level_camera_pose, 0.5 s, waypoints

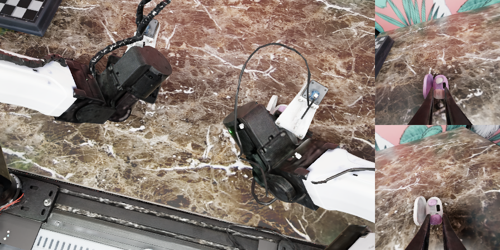R 185 642 302, 33 60 73, 85 14 -51, 19. L -85 629 423, 16 57 80, 94 17 -30, 19. Camera 700, 0 91 42, 100 0 0
R546660325533560573585514449019 L479657356516557580594517470019

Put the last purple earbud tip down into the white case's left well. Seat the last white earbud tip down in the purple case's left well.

R545663328529558576587517454015 L479663356515558580593518469016
